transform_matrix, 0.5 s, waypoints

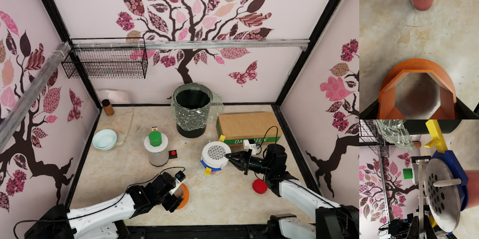R 271 -145 180, 45 87 -20, -11 -17 -98, 4. L 163 85 70, 39 -47 -79, -77 -63 -1, 80. Camera -132 62 905, 65 0 -76, -2 -100 -1
right matrix: 0.887 -0.108 0.449 0.271 -0.462 -0.170 0.871 -0.145 -0.018 -0.980 -0.201 0.180; gripper: 0.004
left matrix: 0.501 -0.774 0.388 0.163 -0.617 -0.634 -0.467 0.085 0.607 -0.006 -0.794 0.070; gripper: 0.080

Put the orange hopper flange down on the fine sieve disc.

right matrix: 0.882 -0.095 0.461 0.274 -0.471 -0.155 0.869 -0.141 -0.012 -0.983 -0.181 0.169; gripper: 0.000
left matrix: 0.410 -0.858 0.309 0.169 -0.691 -0.513 -0.509 0.075 0.595 -0.005 -0.803 0.144; gripper: 0.038
